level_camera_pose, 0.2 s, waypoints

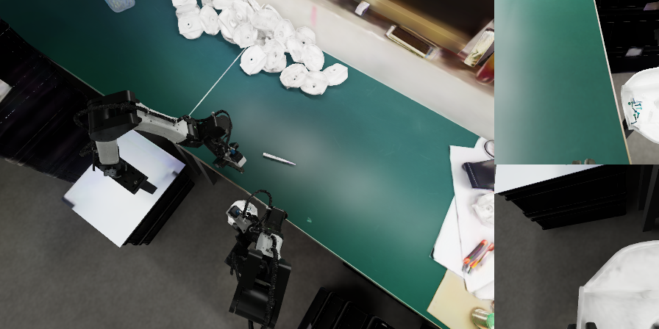R -50 990 67, -66 70 28, 60 26 76, 5. L -27 913 258, 66 50 -56, -64 -1 -77, 3. Camera 970, -1 96 29, 100 1 0
R488747267434570528560526576005 L493728314566550444436499423003

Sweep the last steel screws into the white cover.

R487737265431568524556528578000
